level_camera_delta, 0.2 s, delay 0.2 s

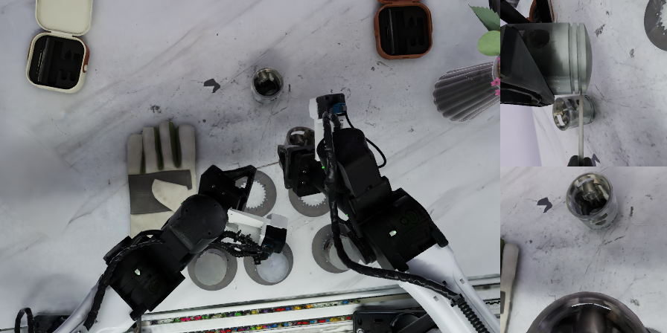R 96 714 64, -36 80 47, 93 32 17, 59. L 11 706 22, 57 59 58, -17 77 -61, 2. Camera 865, 2 100 5, 100 -2 0

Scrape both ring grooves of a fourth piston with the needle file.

R495494503500511494460 L504487493503494503498
